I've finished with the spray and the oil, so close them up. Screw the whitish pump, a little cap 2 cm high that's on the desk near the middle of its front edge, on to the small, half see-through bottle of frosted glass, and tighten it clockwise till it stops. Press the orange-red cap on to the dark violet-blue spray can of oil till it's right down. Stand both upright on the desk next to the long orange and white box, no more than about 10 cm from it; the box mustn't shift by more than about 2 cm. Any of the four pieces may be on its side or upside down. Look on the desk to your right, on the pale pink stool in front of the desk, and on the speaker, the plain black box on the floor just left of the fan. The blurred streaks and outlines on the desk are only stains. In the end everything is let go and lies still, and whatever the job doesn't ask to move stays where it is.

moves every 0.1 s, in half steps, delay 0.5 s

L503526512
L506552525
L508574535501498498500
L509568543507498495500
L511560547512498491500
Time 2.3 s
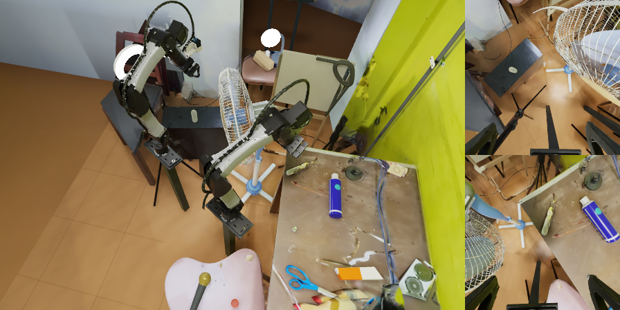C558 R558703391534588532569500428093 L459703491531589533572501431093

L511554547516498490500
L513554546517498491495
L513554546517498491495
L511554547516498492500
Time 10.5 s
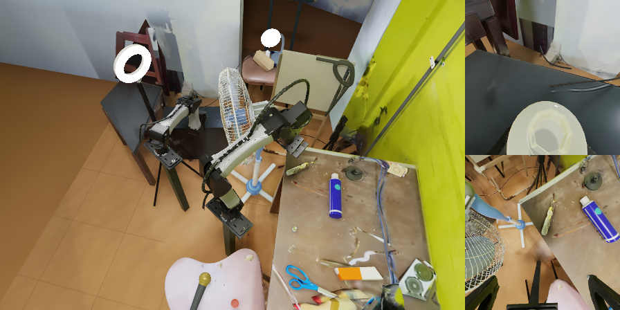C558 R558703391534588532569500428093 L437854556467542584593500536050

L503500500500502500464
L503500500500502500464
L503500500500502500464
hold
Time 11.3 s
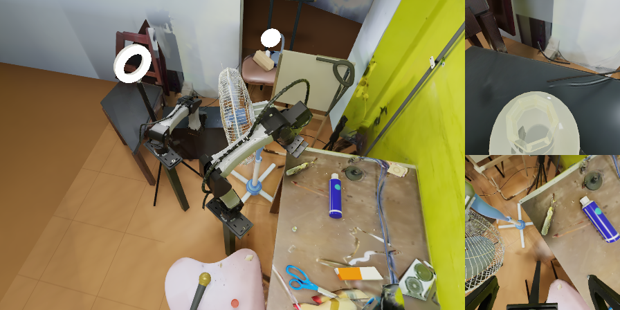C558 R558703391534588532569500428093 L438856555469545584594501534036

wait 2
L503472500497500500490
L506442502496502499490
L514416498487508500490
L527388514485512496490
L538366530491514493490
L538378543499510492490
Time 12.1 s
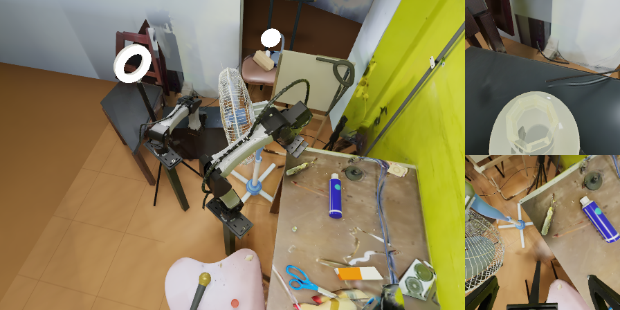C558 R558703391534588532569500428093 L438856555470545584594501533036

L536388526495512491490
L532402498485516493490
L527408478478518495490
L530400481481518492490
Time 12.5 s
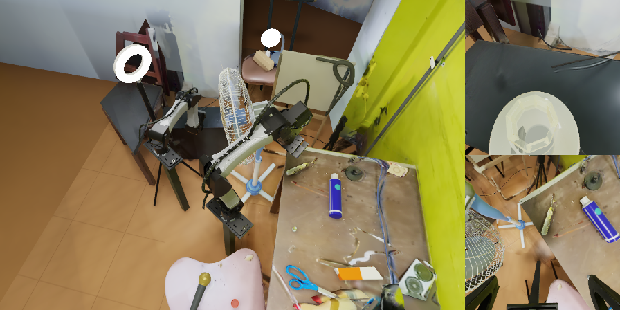C558 R558703391534588532569500428093 L439848548474557578596508527036

L535394482483518492490
L534396473482520491490
L529420482488516493490
L524424476489516494490
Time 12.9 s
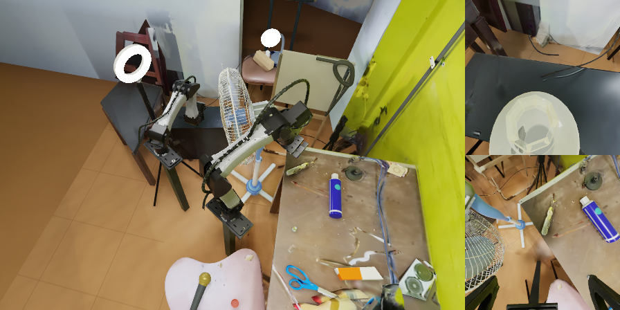C558 R558703391534588532569500428093 L442836546481566573598507519036

L520424468488516496490
L520412455487518494490
L521414476492514494490
L523410480496516492490
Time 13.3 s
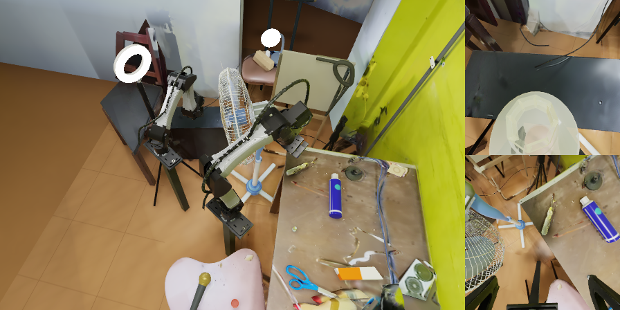C558 R558703391534588532569500428093 L446823540491574567600504509036

L521414470495516493490
L519412454492520494490
L518422468497516495490
L521418470499518494490
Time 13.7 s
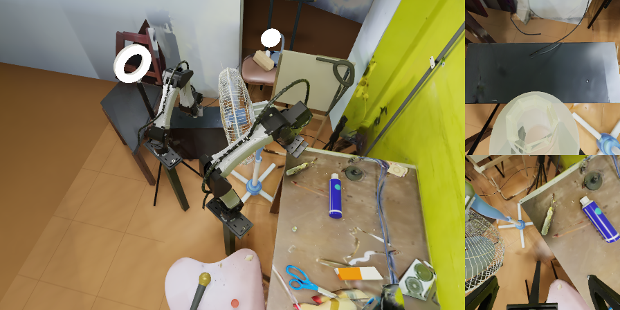C558 R558703391534588532569500428093 L448815532498580560600502500036

L520418465498520493490
L520410455498522493490
L518420468501518493490
L520420468501520493490
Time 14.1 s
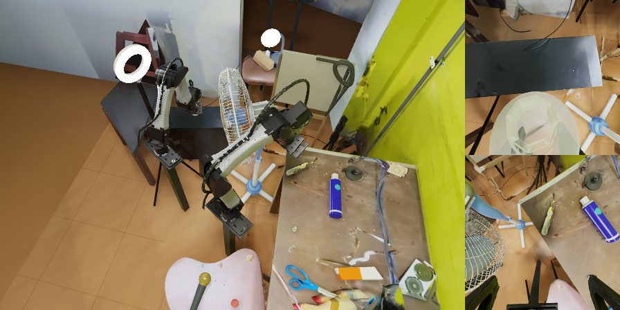C558 R558703391534588532569500428093 L450805526506583555600498492036

L520422462499524494490
L523414452498528493490
L521424463501522493490
L523426465501524493490
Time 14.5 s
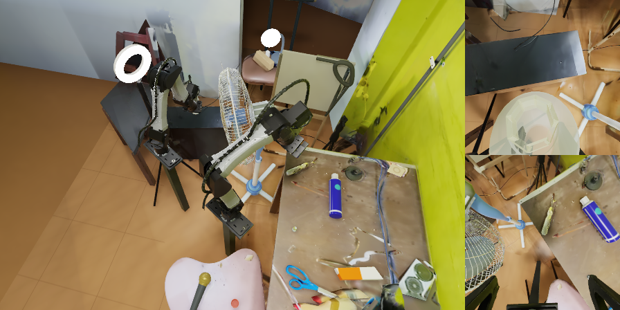C558 R558703391534588532569500428093 L453794520514584552598494482036

L522428456498526493490
L524418450498530493490
L521426460501524493490
L521424460502526491490
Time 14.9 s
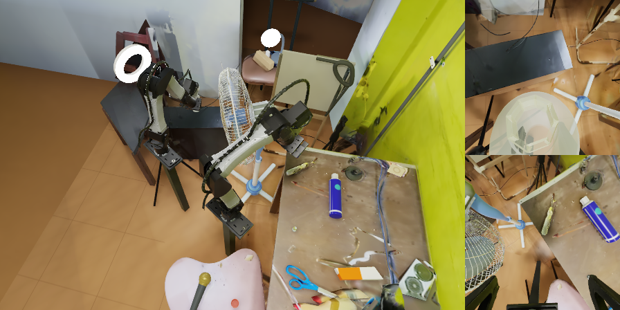C558 R558703391534588532569500428093 L456783514523584550595491471036

L522422459499526492490
L526406457501530488490
L528410471504524488490
R485492509506492499500 L528408468504524488490
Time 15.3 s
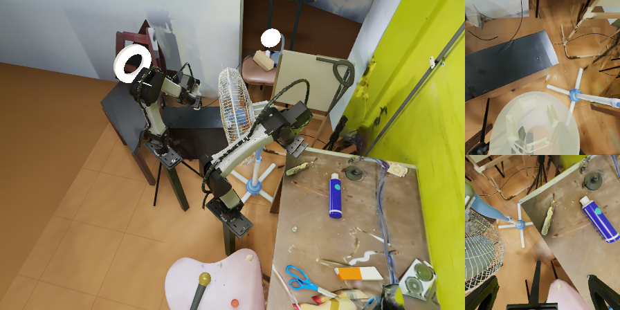C558 R558703391534588532569500428093 L458774508532583545591487460036

R471486518514484498500 L524408460501526488490
R457478525520478498500 L523400452503528487490
R459478523520478498500 L520410462504524488490
R456472529521474496500 L522412456504524488490
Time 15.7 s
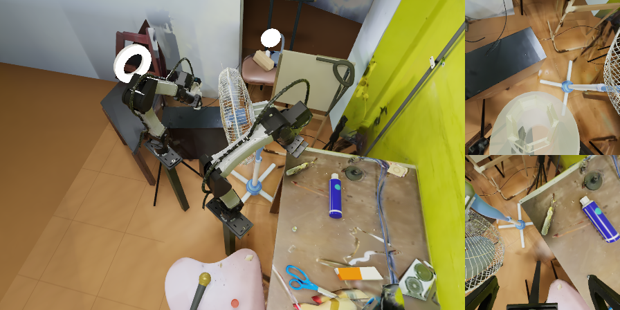C558 R558703391534588532569500428093 L461765501539583539585483450036

R454474535522472497500 L520412449503526487490
R449474539525468497500 L520402442504528485490
R457476535522472497500 L519410454506522487490
R457472535524472496494 L520412449506524487490
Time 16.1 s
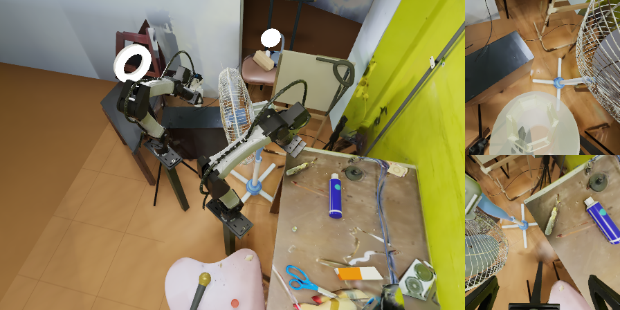C558 R554701392533586538572503431093 L463755496547582533578479441036

R455470538525470494494 L517414442504524485490
R449470539528468494500 L516406434504526482490
R457472532525472494500 L515412446505522484490
R456468534527470495500 L516412441505524484490
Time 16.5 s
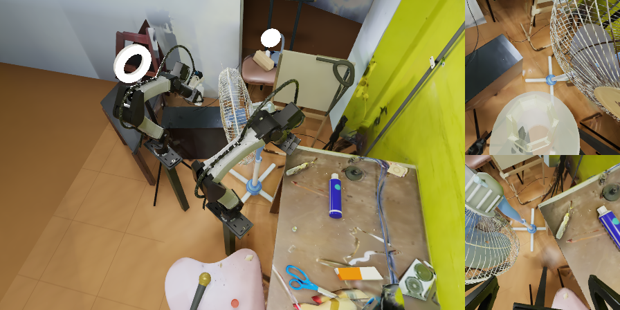C558 R548698395529583548579508439093 L465745489554580527570476433036

R453466537527468495500 L515416436505526484490
R445464541529464495500 L515408426506530482490
R455470531524472496500 L512422443508522483490
R446462533529468495495 L511422440508524483490
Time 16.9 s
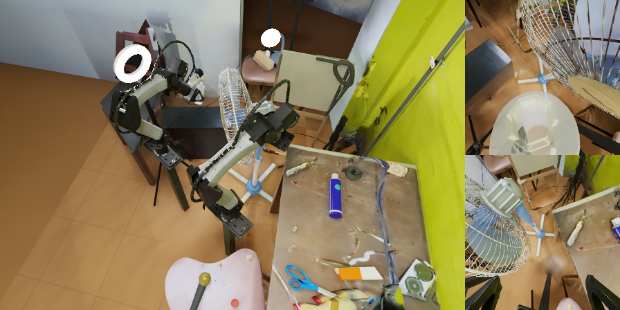C558 R542696399524577559585512449087 L467736482560577521561473426036

R433456539532462495495 L512424436506524482490
R418450545538452494495 L515412426509530479490
R413442546541448494500 L515402420511532476490
R414440544543448493500 L516402418511534476490
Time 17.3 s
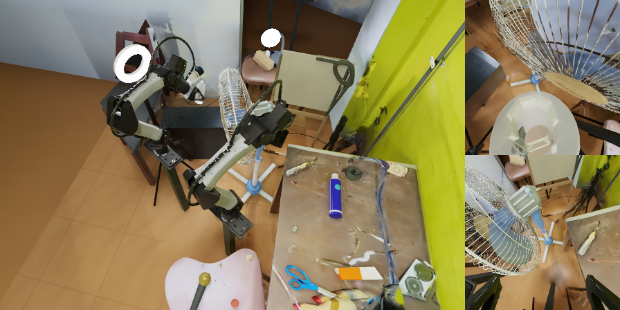C558 R536692402517571568591516461087 L470727474566574514551470419036

R413438546543448493500 L514406417511536476490
R414436544543448493500 L517408417510536475490
R417432544543450493500 L517410417511538473490
R417432541545450495494 L522408418512538471490
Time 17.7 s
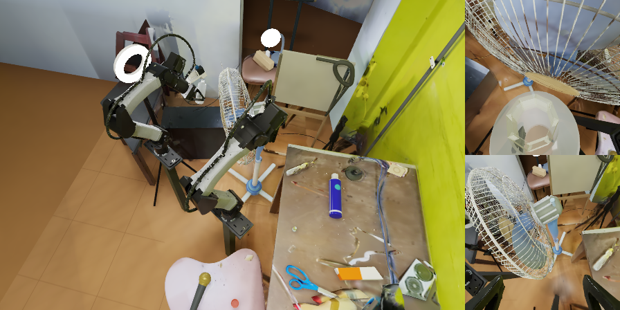C558 R526687407505561579596519479081 L472718465571570507539469413036

R416434538544452496494 L523406419514540470490
R414432532545452497500 L526406421515540468490
R413430526545452497500 L528406425514540466490
R434440516537464498500 L534410430516538464490
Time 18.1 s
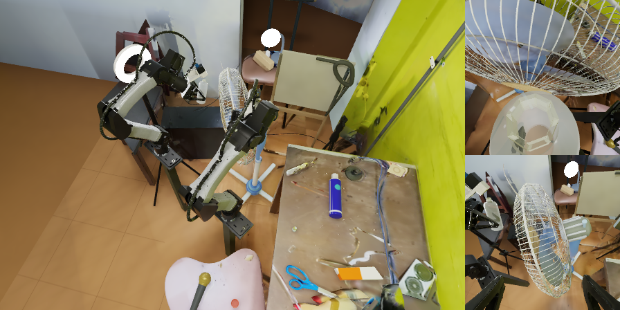C558 R513681413486547587598517507081 L475708454576564496520470407036

R455450508528474499500 L537414440514534466490
R475464503521484499500 L532422454513528467490
R482474501516490500500 L526426464510520467490
R484482498510492500500 L520432468509518469490
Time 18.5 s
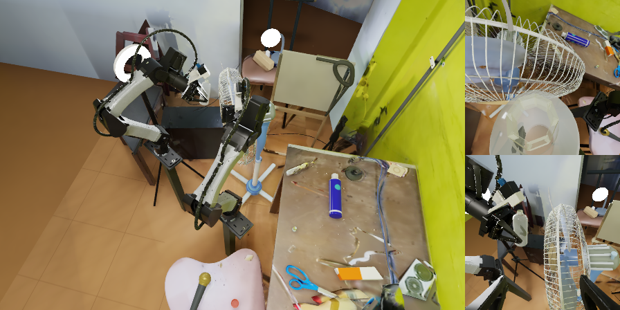C558 R501674419466532588594513532075 L480699443580557482498473404036

R485484496507492501500 L518434468508516471490
R488486496507494501500 L515436471505514474490
R488486496507494501500 L511438476504510475490
R490488497506494499500 L509438479504510475490
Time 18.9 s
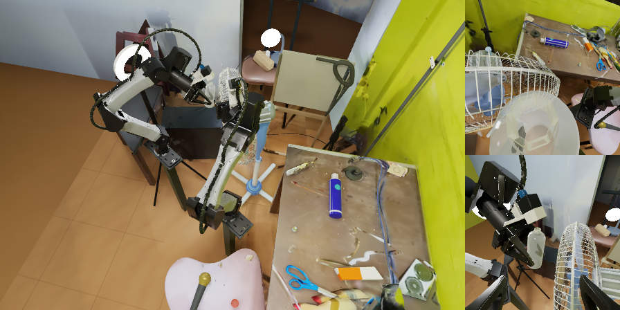C558 R497670421459523588591509540075 L485693435580552471480477405036

R491492498 L505442481503508477490
R496498499 L505442481503508477490
L505444481503508477490
L503444480505508478490
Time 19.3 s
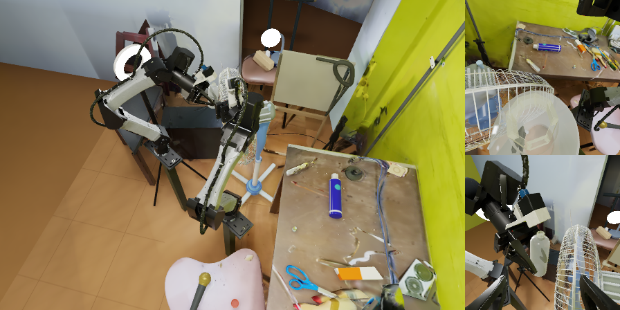C558 R496669420457522588590508542075 L488691432581548466472480406036

L502446484503506480490
L497448488503504480490
L496450492502502481490
L495452491502502481490
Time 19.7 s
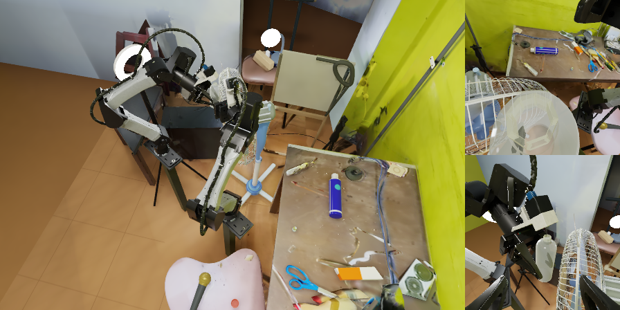C558 R494668420455520587589507544075 L490689430581546464469482407036

L495452491502502481490
L495454491502502481490
L492458491502502484490
L492466491501502488490
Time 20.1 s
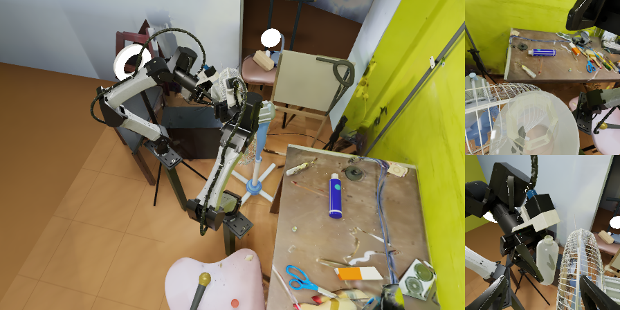C558 R494668420455520587589507544075 L491688429581545462467483407036

L494480495501502493490
L498496499
L502508501
L502510501
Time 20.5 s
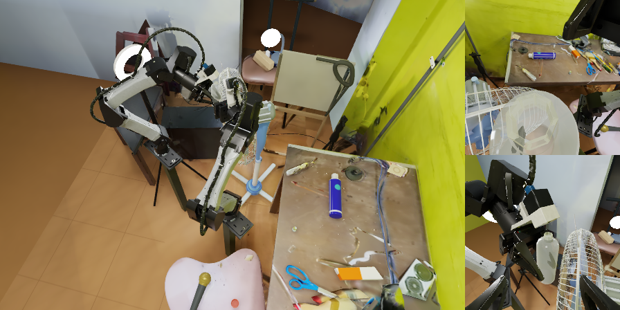C558 R494668420455520587589507544075 L491685429583541462466485407036

L502510504
L502510504
L502510504
L502510501
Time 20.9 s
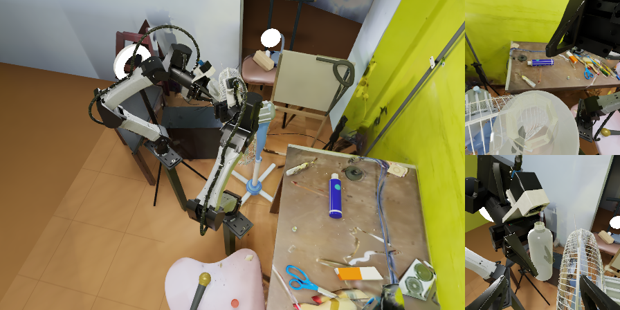C558 R494668420455520587589507544075 L490681428584538461464487408036

L502508501
L502508501
L502506501
L502506501
L500506500
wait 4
R486500524504500498500
R474500543505500497500
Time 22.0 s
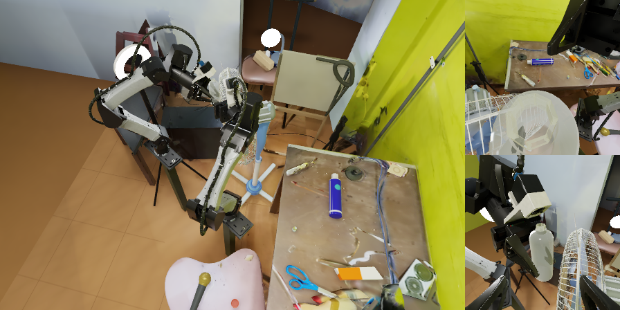C558 R494668420455520587589507544075 L490682428584538461464486408036

R473500547507502498500
R488504554506508499500
R499508556503510502500
R498508554502508501500
R499506543502508501500
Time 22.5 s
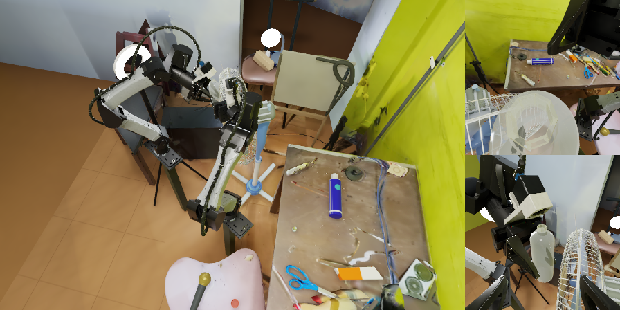C558 R491668421453520586588505547075 L490682428584538461464486408036

R498504534503506502492
R499504530502506504492
R496500528503504502500
R495500529503504502500
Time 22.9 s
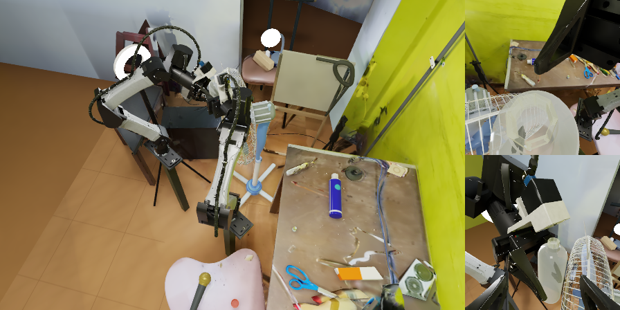C558 R488668427453519586588503547075 L490682428584538461464486408036

R493500528
R493498528505502504500 L501498496
R494500531 L502498494
R495502532503502502482 L501498493
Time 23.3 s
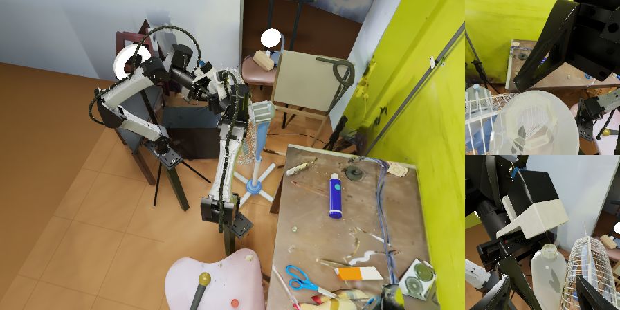C558 R487670430455520587589503546067 L490683428584539463465486407036

R496502530503502502482 L501498493
R504502531503504502491 L500498490
R508502532503506502500 L500496487498508499490
R508502532503506502500 L500496487498508499490
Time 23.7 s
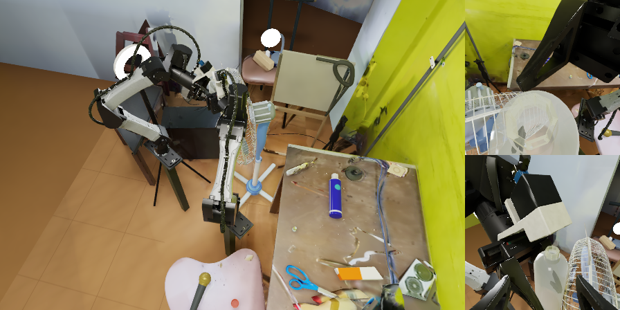C558 R486669431455520587589503545067 L490683429585539464467486407036

R508502532503506502500 L500496487498508499490
R508504532503506502460 L500496487498508499490
R508502532503506502460 L500496487498508499490
R501504528502502504467 L500496487498508499490
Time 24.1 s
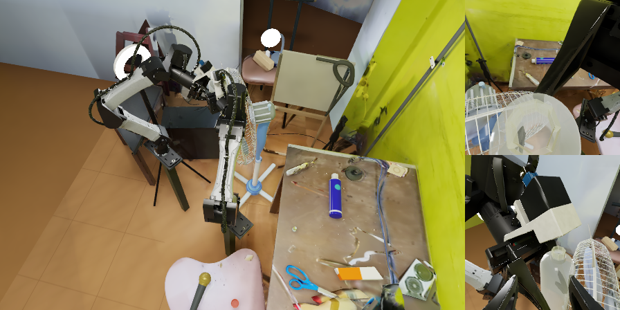C558 R485669431454520586588503547052 L490683430585539465468486406036

R495504522502498504485 L500492484500510497490
R500504520 L496488479499512494490
R498506519 L496488479499512494490
R498504519 L495488478499512494490
R498504519 L495486478499512494490
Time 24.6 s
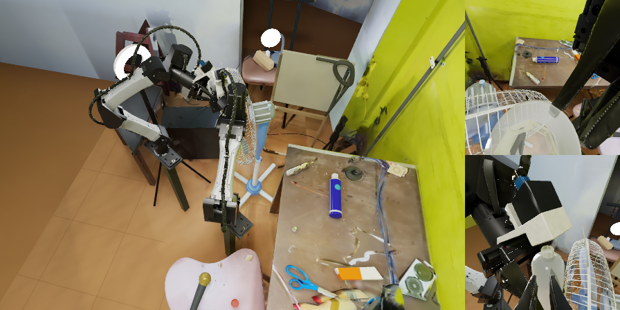C558 R486669432456519588590503544003 L491684431585541467470485406036

R498504519 L495486478499512494490
R498504519 L495486478499512494490
R498504519 L495486478499512494490
R498504519 L495486478499512494490
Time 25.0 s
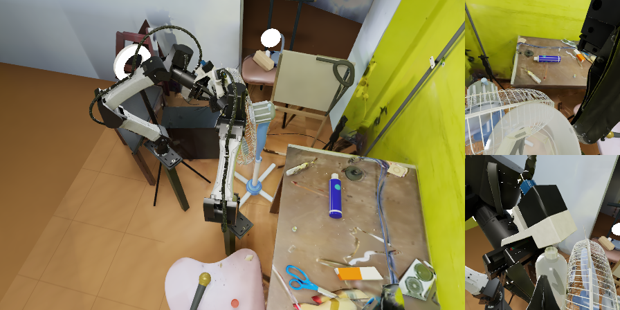C558 R486669432456519588590503544000 L491684431585541467471485405036

R498504519 L495486478499512494490
R498504519 L495486478499512494490
R498504519 L495486478499512494490
R498504519 L495486478499512494490
R498504519 L495486478499512494490
R498504519 L495486478499512494490
R498504519 L495486478499512494490
R498504519 L495486478499512494490
R498504519 L495486478499512494490
R505502507 L495486478499512494490
R510500497 L495486478499512494490
R512500491 L495486478499512494490
R513500487 L495486478499512494490
R512500484 L495486481499512494490
R514500483 L496488489499508494490
R510504487 L498490499
R507506485498500499519 L499494507
R508506481497500498519 L501496511504494498490
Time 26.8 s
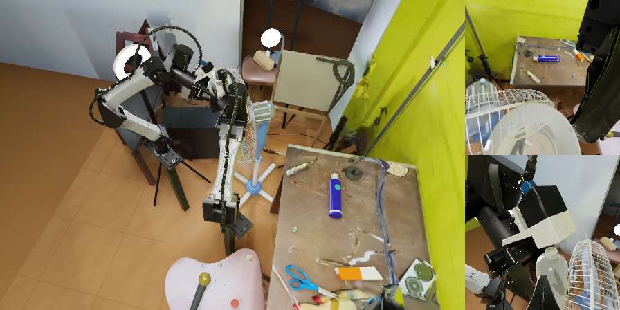C558 R486668431454518587589504546000 L491684430584541465469485406036

R505508481497498498514 L503496512504492498490
R501510483496498499540 L503498515503490500490
R497510485496496499540 L503500515503490500490
R497508485496496499530 L503502515503492500490
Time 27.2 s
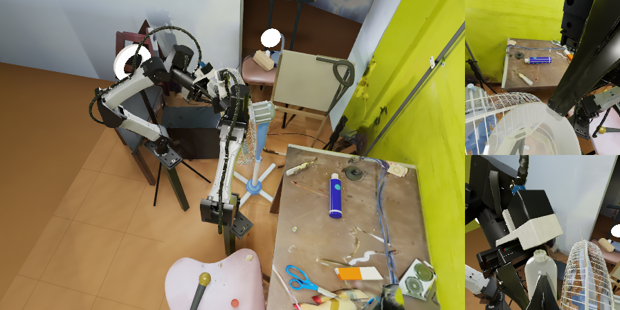C558 R488667430456516588590504544005 L490683427582539459462484409036

R497508485496496499510 L504504514502492501490
R497506485497498500505 L504504511502494501490
R497502488 L504504508500494503490
R496500489 L503504505
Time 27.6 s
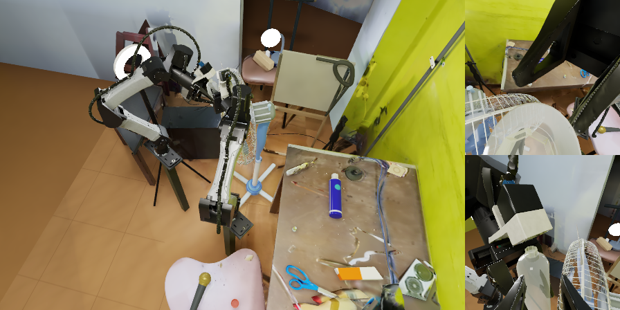C558 R490668430457517589590504543057 L490682426583538458461485409036

R499500492 L502504504
hold
hold
hold
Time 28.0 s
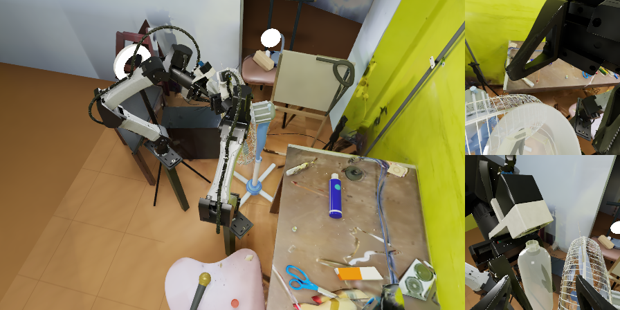C558 R489669429456518588590505544067 L490682427584538461463487408036

hold
hold
hold
R495498509503486500495 L500502497501514498490
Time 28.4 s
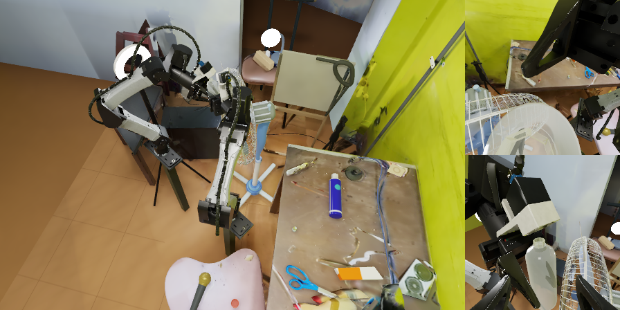C558 R489669428456518588589504544067 L490682428584539462464487408036

R490498515506474499495 L498502496502528497490
R488494521508464499490 L495500493505542494490
R483490525511456499493 L490500484506552492490
R478482518512466497500 L484502475504544495490
R473472509515476497500 L479500471501532496490
R473460499518486494500 L476498469498522496490
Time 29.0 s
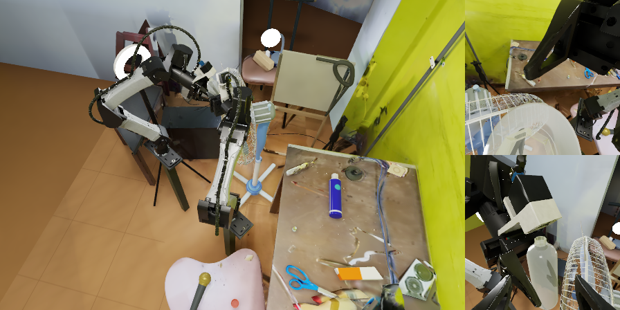C558 R489669428452518586588505548063 L491682429583538460462487408036

R476460501518492494500 L478494473495516496490
R481466508515496494500 L483496476496514499490
R484472513512498497500 L485496478496512499490
R489476517511502496500 L486496482496508499490
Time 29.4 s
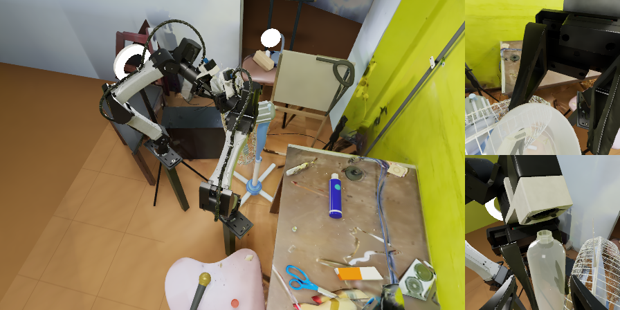C558 R489674434440519577580509560056 L492683431577539450449490414036

R495478516510502497500 L491496488496506499490
R500480516507504498500 L493498489
R505482517507506498500 L496498492
R505482517507506498500 L496498492
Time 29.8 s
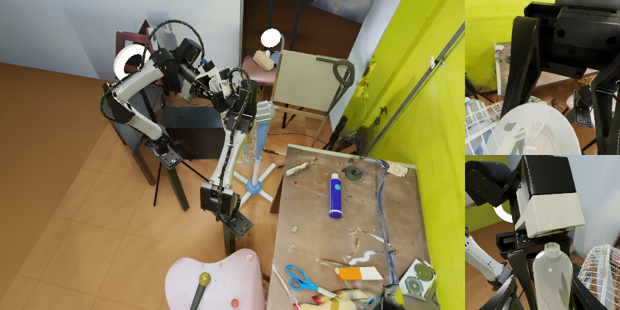C558 R485672433436517575577506564056 L491683429575539447445491417036

R506482518507508498500 L498498493
R506482518507508498500 L497500495
R508484516507508498500 L498502496
R510484516507508498500 L501502496
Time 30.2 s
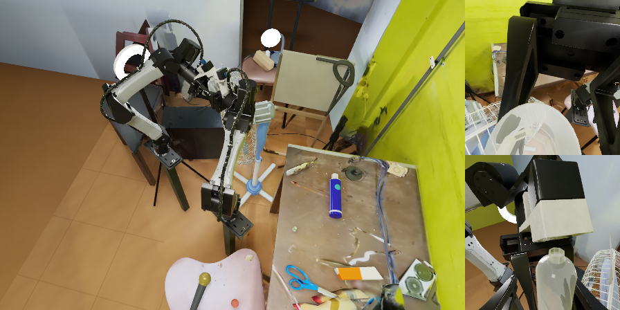C558 R483671433435516574575505566056 L490683428574538445444490418036

R510484516507508498500 L501504496
R510484516507508498500 L501504496
R510484516507508498500 L500504497
R509484515507508498500 L501504496
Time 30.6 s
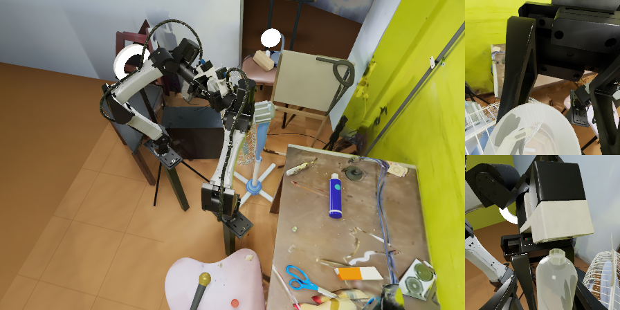C558 R483670433434516574575504566056 L489682428575537445444490418036

R510484513507508498500 L501504496
R509484515507508498500 L501504496
R510484516507508498500 L500504497
R518482506507508498500 L501504496
R527478498507508498500 L501504496
R529478495507508498500 L501504496
R525480497504508498500 L501504498
R523484500504508498500 L500506500
R514490501502508497500 L500506503
R502494497 L503506512502494501490
R496494499 L504508514503494502490
R492494504 L506508512
